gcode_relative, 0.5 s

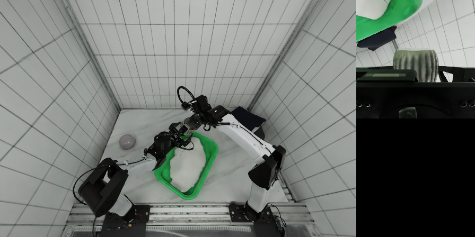R 419 -30 239, 59 20 -78, -65 70 -30, 10. L 373 15 213, 76 -64 -9, 63 70 35, 92. Camera -52 58 800, 65 0 -76, 0 -100 0

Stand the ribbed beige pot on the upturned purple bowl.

T1 G91 G1 X0.1 Y0.1 Z0.6 A0.4 B0.1 C0.1 S34.1
T2 G91 G1 X-0.1 Y1.0 Z-0.2 A0.0 B0.0 C0.0 S51.2
